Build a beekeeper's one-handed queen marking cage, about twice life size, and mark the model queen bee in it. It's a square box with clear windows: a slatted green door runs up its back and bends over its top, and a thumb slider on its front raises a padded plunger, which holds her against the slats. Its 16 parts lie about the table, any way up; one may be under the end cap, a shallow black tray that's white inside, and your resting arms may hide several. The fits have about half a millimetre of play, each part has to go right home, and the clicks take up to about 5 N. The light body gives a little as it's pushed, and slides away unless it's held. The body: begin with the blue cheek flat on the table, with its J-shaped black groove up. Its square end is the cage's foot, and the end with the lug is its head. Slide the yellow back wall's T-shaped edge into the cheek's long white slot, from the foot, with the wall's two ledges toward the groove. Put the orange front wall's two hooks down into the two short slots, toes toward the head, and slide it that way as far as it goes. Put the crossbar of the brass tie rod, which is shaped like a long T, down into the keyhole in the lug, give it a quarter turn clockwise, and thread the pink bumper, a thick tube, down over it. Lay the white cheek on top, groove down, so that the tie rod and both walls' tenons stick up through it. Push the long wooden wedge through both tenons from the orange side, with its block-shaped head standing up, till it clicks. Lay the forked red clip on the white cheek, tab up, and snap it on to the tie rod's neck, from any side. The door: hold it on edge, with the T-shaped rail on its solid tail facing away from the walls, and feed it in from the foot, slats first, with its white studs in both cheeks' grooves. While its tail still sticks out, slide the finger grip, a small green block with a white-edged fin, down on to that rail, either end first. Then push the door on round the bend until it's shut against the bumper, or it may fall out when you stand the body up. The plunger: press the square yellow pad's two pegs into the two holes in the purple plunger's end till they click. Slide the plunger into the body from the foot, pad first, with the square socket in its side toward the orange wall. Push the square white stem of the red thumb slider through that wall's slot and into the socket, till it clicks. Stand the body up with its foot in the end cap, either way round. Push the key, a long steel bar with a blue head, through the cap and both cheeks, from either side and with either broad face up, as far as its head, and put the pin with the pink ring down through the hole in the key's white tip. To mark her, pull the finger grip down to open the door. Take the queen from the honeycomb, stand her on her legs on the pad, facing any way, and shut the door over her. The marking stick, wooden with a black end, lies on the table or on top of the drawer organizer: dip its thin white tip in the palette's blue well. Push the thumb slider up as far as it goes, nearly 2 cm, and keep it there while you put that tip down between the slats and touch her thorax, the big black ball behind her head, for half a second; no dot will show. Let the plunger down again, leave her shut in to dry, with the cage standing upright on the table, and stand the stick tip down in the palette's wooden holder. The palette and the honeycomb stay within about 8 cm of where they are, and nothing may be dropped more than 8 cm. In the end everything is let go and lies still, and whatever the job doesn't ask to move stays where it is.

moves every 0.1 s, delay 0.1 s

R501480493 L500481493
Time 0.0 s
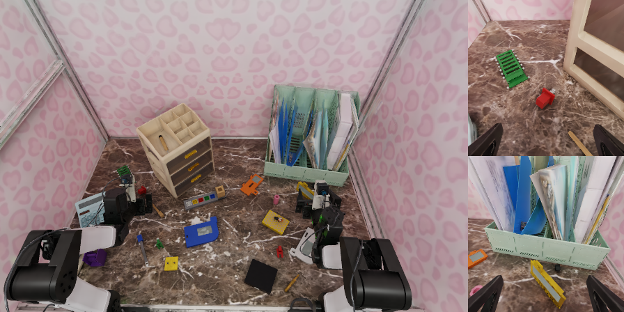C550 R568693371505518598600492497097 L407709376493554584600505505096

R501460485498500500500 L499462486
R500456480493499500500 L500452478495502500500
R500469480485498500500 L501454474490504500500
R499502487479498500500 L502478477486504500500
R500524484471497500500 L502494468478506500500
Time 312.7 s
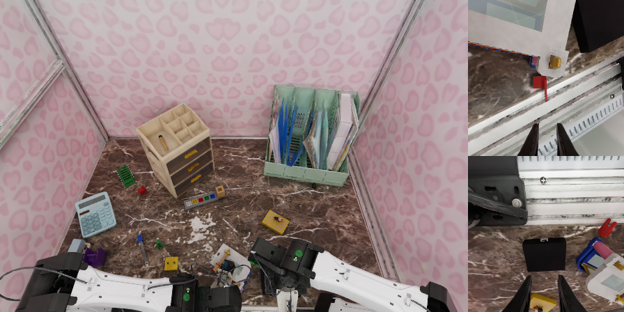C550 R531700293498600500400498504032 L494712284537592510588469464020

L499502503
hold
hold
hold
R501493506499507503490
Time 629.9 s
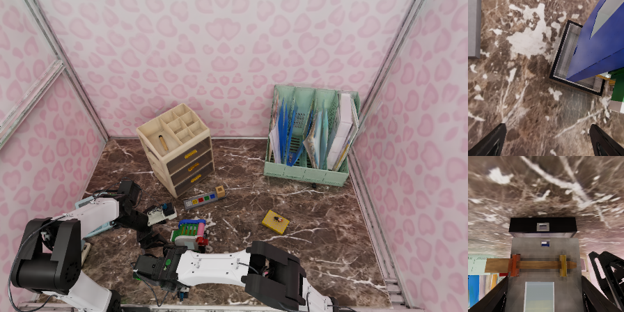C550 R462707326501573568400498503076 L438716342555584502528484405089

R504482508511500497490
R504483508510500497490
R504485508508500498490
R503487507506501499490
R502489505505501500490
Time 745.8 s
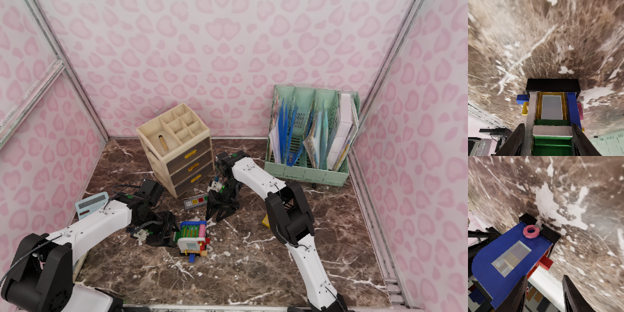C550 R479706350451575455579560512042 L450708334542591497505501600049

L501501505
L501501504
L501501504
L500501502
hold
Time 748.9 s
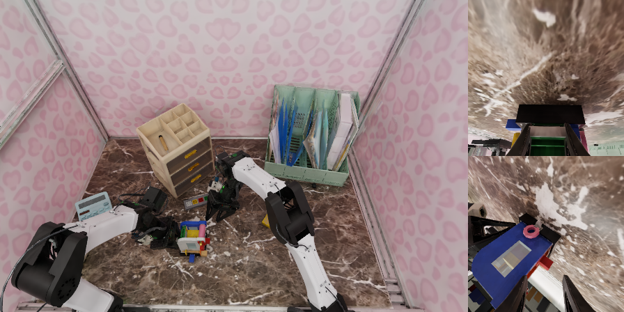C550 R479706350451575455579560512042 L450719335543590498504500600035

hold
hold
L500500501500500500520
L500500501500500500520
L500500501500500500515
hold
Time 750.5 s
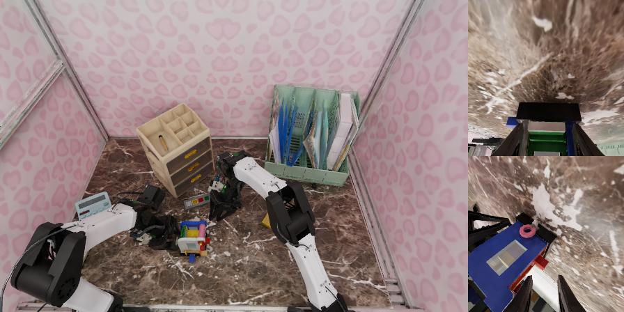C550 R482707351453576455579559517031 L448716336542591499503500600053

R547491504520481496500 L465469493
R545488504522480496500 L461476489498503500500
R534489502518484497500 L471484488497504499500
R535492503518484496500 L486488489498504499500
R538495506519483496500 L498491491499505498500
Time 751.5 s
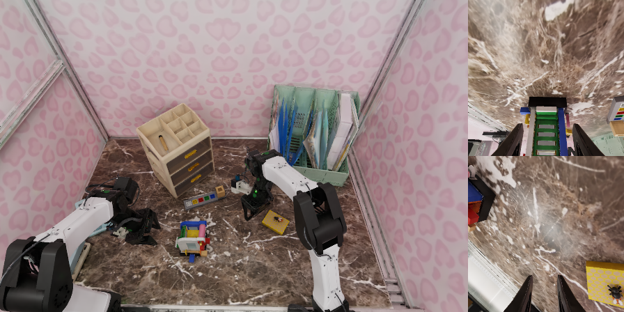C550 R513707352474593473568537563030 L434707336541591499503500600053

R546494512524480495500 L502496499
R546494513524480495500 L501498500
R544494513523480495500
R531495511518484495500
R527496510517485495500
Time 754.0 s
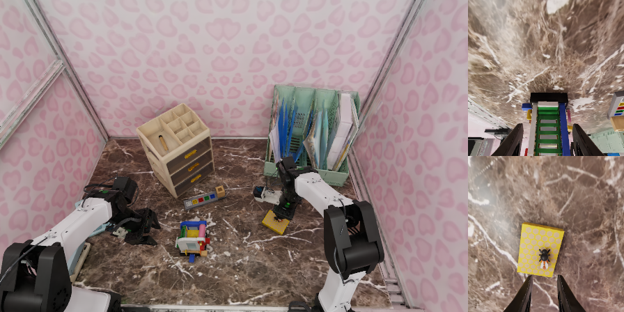C550 R539712357488599504539501592030 L435706335542591499504500600053

hold
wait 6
R499507501
R498513501
R497518501
R497518503
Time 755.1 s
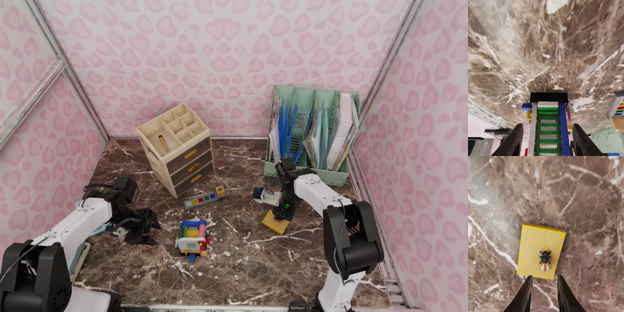C550 R538713357488599505539500592030 L435706335542591499504500600053

R497517504
R498517503
R498518501
R498519501
R499519501
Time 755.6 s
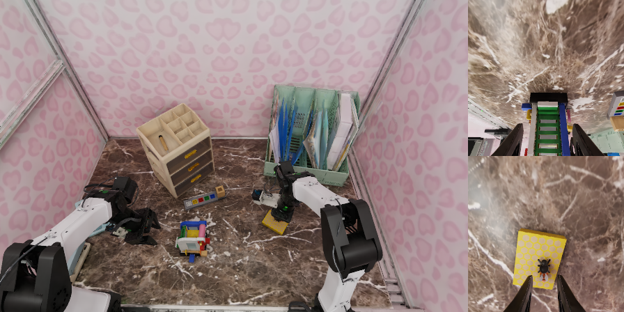C550 R537717358488599507539498592030 L435706336542591499504500600053

R499518500
R499515500
R499512500
R500510500
R500510499
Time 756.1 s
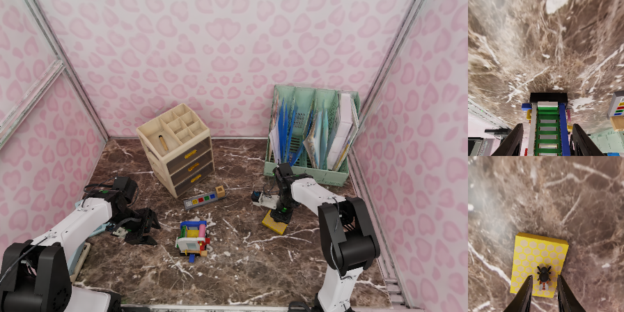C550 R537719358488599507539498592030 L435706336542591499504500600053

R501510498
R501508498
R500504499
hold
hold
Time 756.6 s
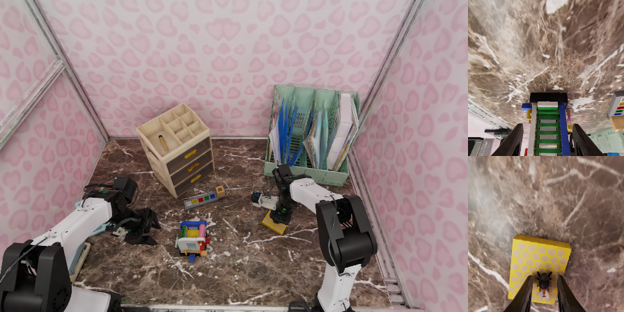C550 R537722358488599505539500592030 L435706336542591499504500600053

hold
R500500500501500500495
R500500500501500500495
R500500500500500500495
R500499500500500500495
R500499501500500500495
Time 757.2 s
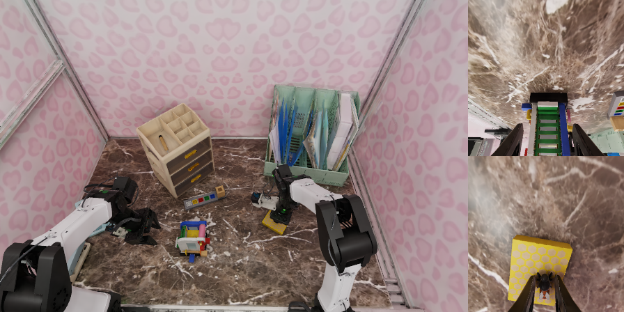C550 R537722358488599505539500592023 L435706336542591499504500600053

R500499501500500500495
R500499500500500500495
R500499500500500500495
R500499500500500500495
R500499500500500500495
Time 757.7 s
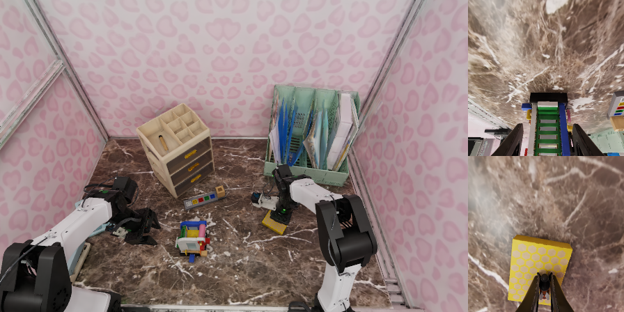C550 R537722358488599505539500592014 L435706336542591499504500600053

hold
hold
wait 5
R500481500 L495490507504504498500
R500463500 L490480513509508496500
R488453497501498501500 L486472518513511494500
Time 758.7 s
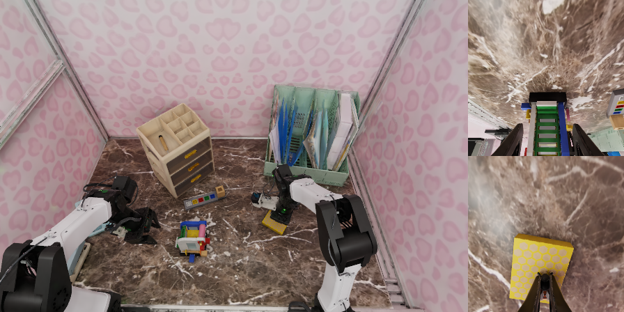C550 R537721357488599504539501592012 L434704337543590501505497600053

R477449494503497501500 L486470516513513492500
R467461486501495501500 L490473511511514492500
R463473481499495500500 L493476508509514492500
R466481482499496499500 L496480506507513492500
R466481484500497500500 L499490501503509494500
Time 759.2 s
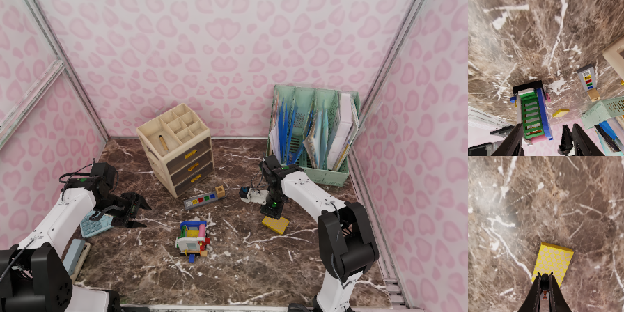C550 R525707355487599504532500595012 L427692346548587513516477596053

R465480488501497500500 L502496497500506495500
R465480490501497500500 L504501495498504496500
R464481490501497500500 L504501496498502496500
R465485488500497499500 L503501498498501496500
R467490488499497499500 L503501498498501497500
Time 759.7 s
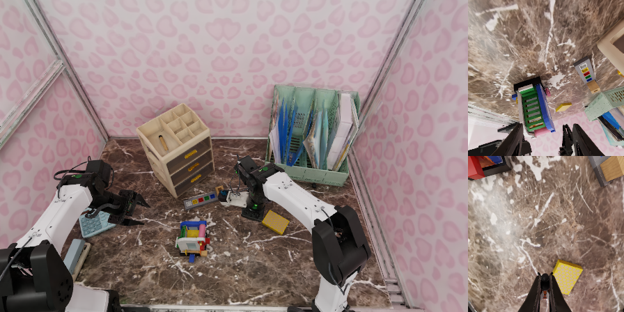C550 R509699349486599505524499597012 L427690346551585512521474594053

R466490488499497498500 L502502498498501497500
R465489488500497499500
R465488489500497499500
R465488488500497499500
R465488489500497498500
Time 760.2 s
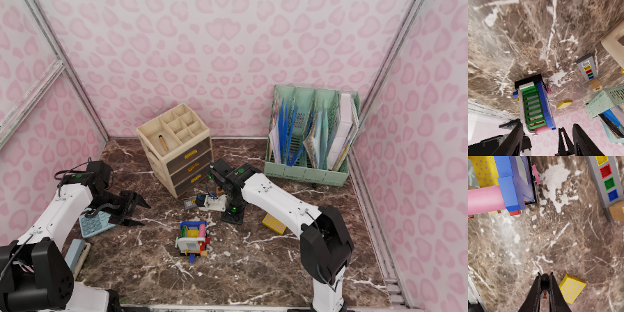C550 R493694344485599503517499599012 L427691346554584510521475594053

R466489489500496498500
R466489488499496498500
R466489488499496498500
R467489488499496498500
R469491488499496498500
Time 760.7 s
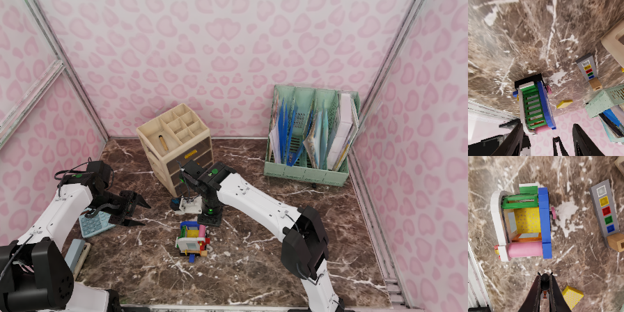C550 R476688339485599503509499600012 L427691346554584510521475594053

R474492488499497498500
R479494490499498497500
R484496492499498497500
R487498494500499497500
R494501496500499497500
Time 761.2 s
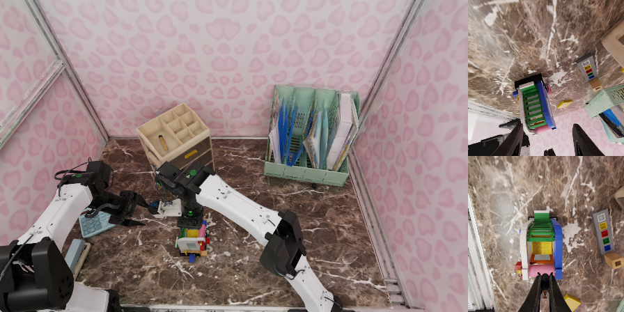C550 R464683335484599502503499600012 L427691346554584510521475594053

R498507498
R499511500
R498513501
R497514501
R495513501
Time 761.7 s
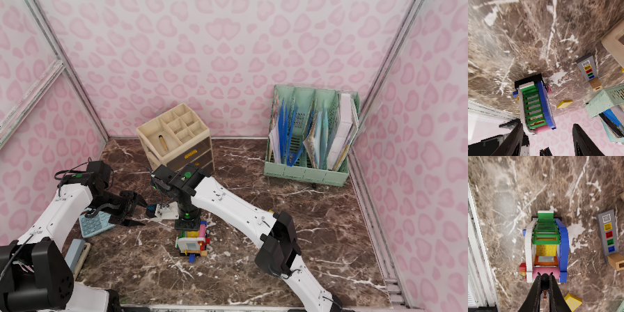C550 R464685334487599500502500600012 L427691346554584510521475594053

R494512502
R494510502
R495505503
R495501503
R496500503
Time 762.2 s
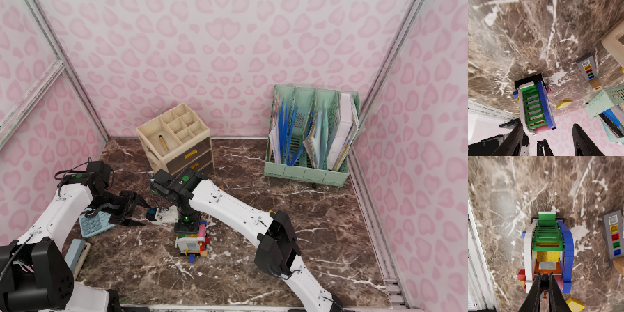C550 R463688333488599500502501600012 L427691346554584510521475594053

R497500503
R497500503
R498500502
hold
hold
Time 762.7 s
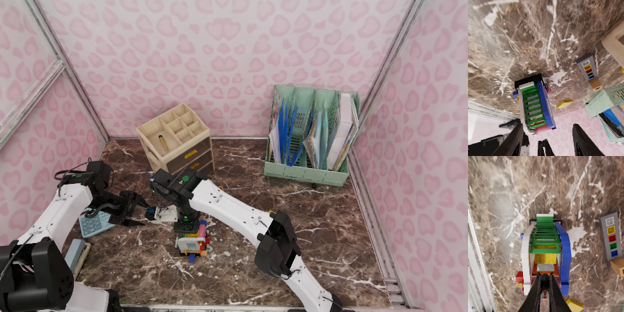C550 R462689334487599501502499600012 L427691346554584510521475594053

hold
hold
hold
R501503501
R502506502
R502505502
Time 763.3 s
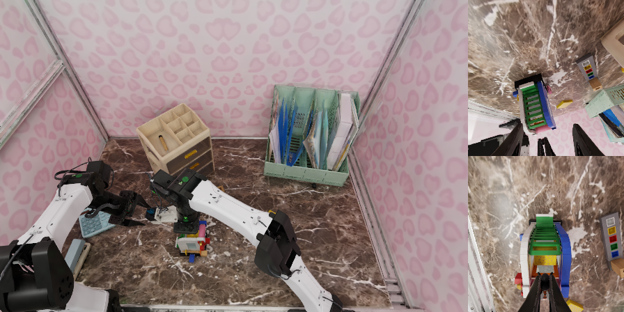C550 R462690334488599501502499600012 L427691346554584510521475594053

R501502503
R499498504501500503500
R500497504501499503500
R500498504501499503500
R500499503501499503500
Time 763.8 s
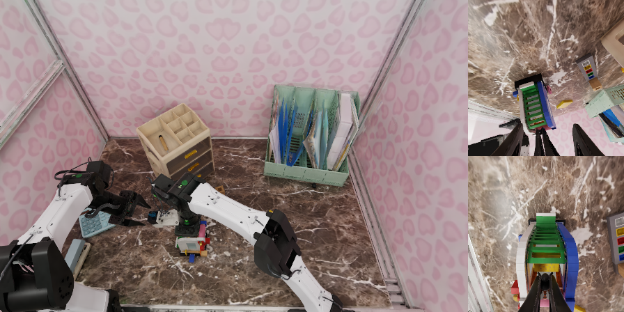C550 R463695334489599500502500600012 L427691346554584510521475594053

R500498503501499503500
R499495503501499503500
R499492504501499503500
R500491503501499503500
R500491503501499503500
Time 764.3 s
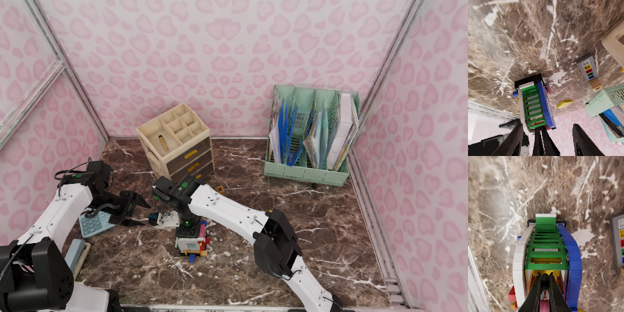C550 R463697334489599500502500600012 L427691346554584510521475594053

R500491503500499503500
R501491502
R500492501
R500493501
R501497501
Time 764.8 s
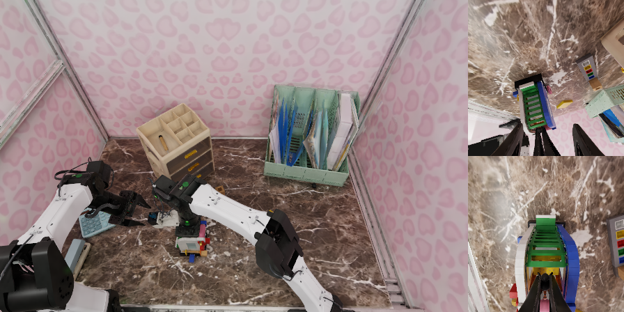C550 R462695334487599501501500600012 L427691346554584510521475594053

hold
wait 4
R498502498
R497505497
R497508497
R498512498
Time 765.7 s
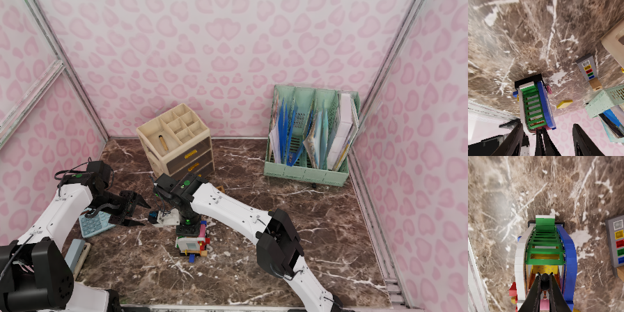C550 R462695334486599500501500600012 L427691346554584510521475594053

R499513498
R498513499
R499511500
R500510502
R500507501
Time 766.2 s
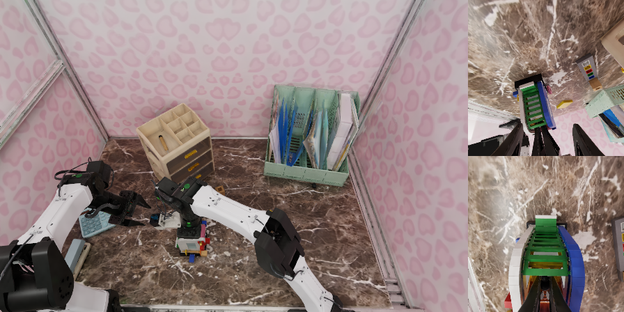C550 R463699334487599499501501600012 L427691346554584510521475594053

R500507501
R500508501
R501509500
R500508501
R500506501
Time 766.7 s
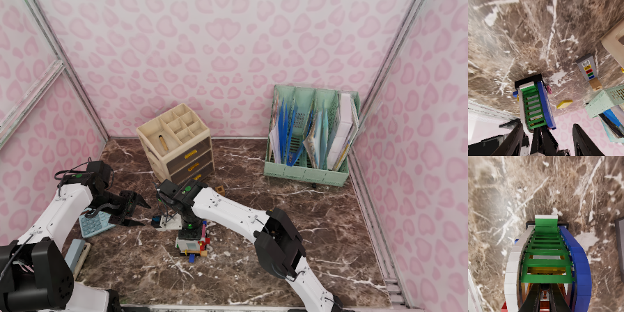C550 R463701334487599500501500600012 L427691346554584510521475594053

R499504501
R500504500
R501504500
R501504500
R501503500
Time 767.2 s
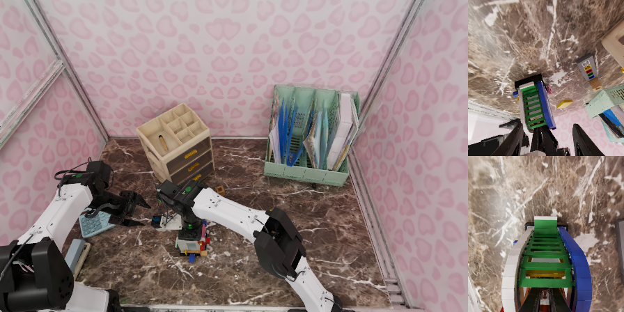C550 R463702334486599500501500600012 L427691346554584510521475594053

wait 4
R500502499501500499500
R499503498
R499502498
R499501498
hold
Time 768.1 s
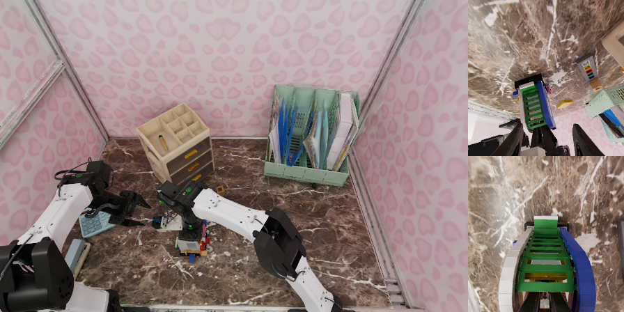C550 R463703334487599500501500600012 L427691346554584510521475594053

hold
R499501500501501499505
R499501500501501499505
hold
hold
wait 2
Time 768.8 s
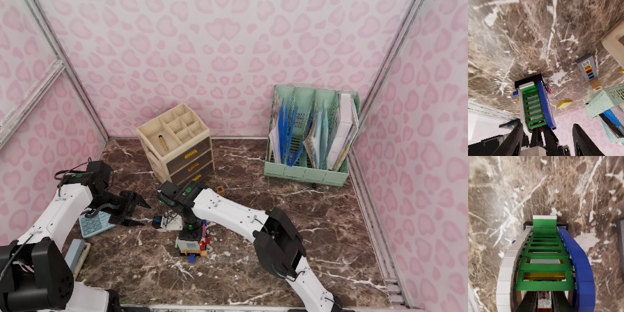C550 R463703334487599501502500600016 L427691346554584510521475594053

R500492500
R501483501
R500475501
R501472500
R504475498498499499500
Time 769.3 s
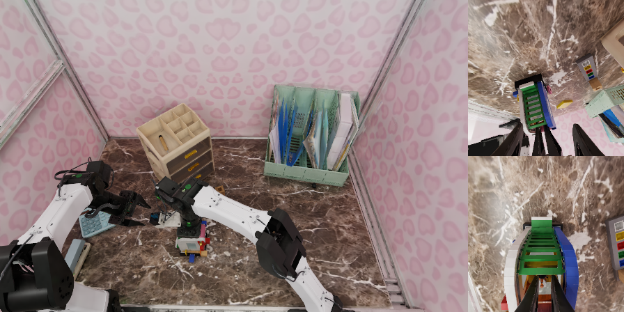C550 R462697335485599503502497600016 L427691346554584510521475594053

R506478497497499498500
R506490497496499497500
R505500497496499496500
R505510497496499496500
R503513497496499496500
